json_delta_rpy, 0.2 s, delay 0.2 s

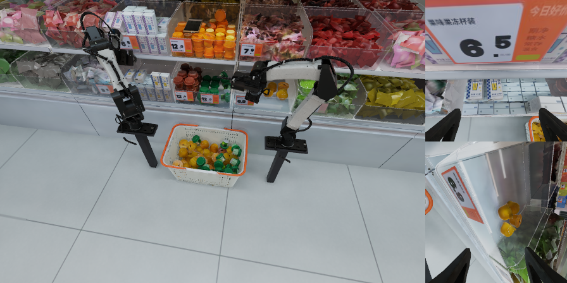R 166 -217 576, 74 -12 -66, 62 -26 74, 68. L 192 442 686, 83 -2 -55, -2 -100 1, 94. Camera -677 -130 1198, 62 10 -78, 15 -99 -1

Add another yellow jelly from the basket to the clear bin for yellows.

{"right": {"position": {"x": -7.1, "y": 4.8, "z": 0.1}, "rotation": {"roll": 0.7, "pitch": 0.8, "yaw": 0.2}, "grip": 0.73}}
